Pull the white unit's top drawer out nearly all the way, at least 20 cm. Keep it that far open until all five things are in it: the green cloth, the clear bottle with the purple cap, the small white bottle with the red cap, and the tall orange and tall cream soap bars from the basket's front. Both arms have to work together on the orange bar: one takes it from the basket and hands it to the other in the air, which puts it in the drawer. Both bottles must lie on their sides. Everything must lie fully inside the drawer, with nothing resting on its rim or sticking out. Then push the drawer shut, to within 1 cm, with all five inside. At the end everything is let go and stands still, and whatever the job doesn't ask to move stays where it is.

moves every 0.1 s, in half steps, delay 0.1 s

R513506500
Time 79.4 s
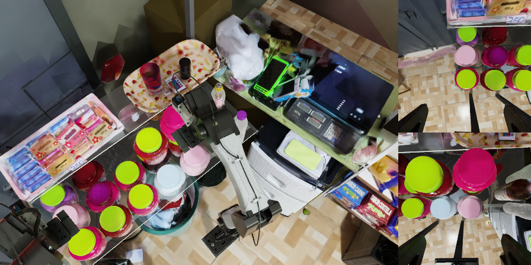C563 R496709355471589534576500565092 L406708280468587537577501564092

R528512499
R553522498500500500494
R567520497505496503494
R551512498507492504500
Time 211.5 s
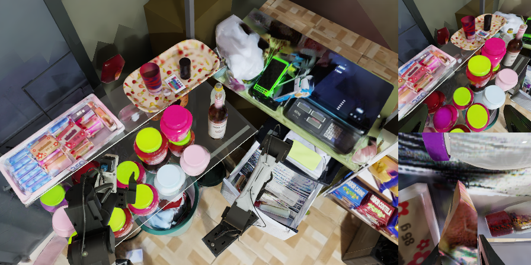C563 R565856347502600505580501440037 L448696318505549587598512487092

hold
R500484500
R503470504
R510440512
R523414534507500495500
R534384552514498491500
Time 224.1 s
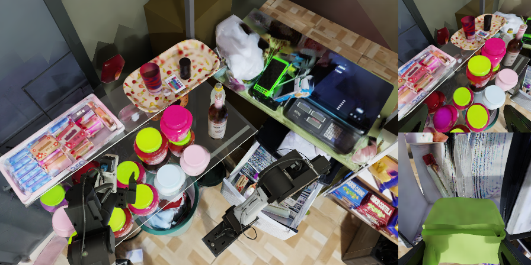C563 R600802339514598513559481579077 L448696318505549587598512487092

R486594488498498508500
R487592491498500508500
R490592493499500506500
R489590494499500506500
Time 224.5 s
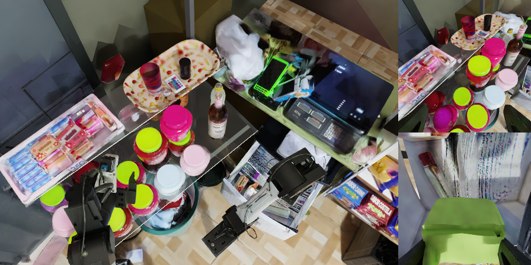C563 R600817338514598513558481579077 L448696318505549587598512487092

R489592492498500508500
R492594494498500508500
R498588499
R508580506
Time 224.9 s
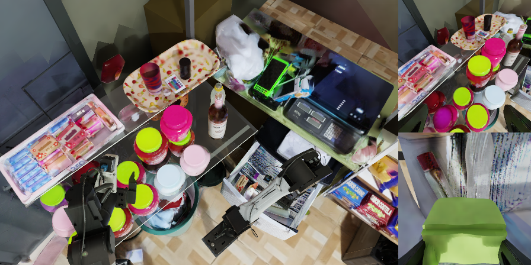C563 R597832336510599511559485579077 L448696318505549587598512487092

R513570509
R513562509
R509554505
R509538505
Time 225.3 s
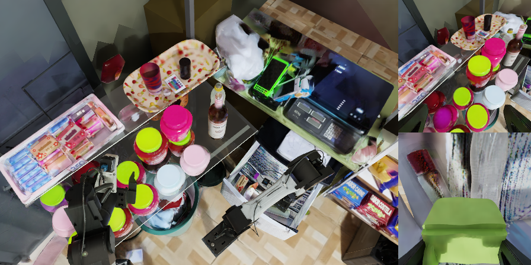C563 R598842336510599511559485579077 L448696318505549587598512487092

R508532506
R510530507
R508532506
R506532506
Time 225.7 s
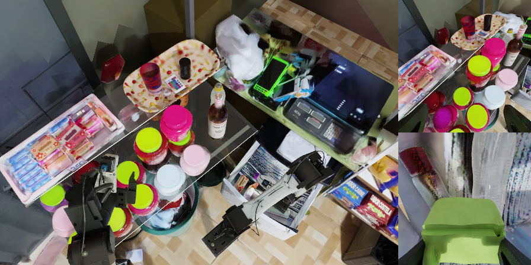C563 R599845336510599511559485579077 L448696318505549587598512487092

R504530505
R506528506
R504532505
R504530502
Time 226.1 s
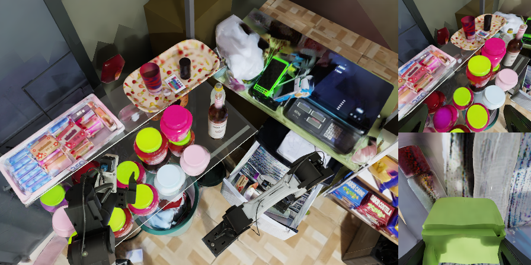C563 R599847337511599512559484579077 L448696318505549587598512487092

R499528502500500500515
R497526501499500502515
R496522500499500502509
R502514505
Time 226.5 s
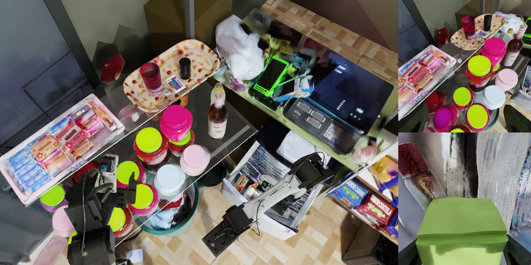C563 R599849336510599512559484579091 L448696318505549587598512487092

R502512505
R501510503
R501506503
R501504503
